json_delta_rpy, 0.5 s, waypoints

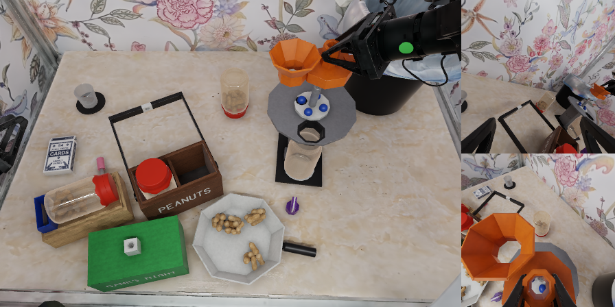R 434 -155 321, 43 67 -61, 83 -56 -2, 28. L 323 392 261, 86 -51 7, -46 -70 55, 92. Camera 3 -1 710, 51 3 -86, 3 -100 -2

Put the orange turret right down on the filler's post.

{"right": {"position": {"x": 9.4, "y": 2.0, "z": -26.4}, "rotation": {"roll": 1.3, "pitch": -2.7, "yaw": -0.3}, "grip": 0.27}, "left": {"position": {"x": 0.0, "y": -0.2, "z": 0.0}, "grip": 0.96}}
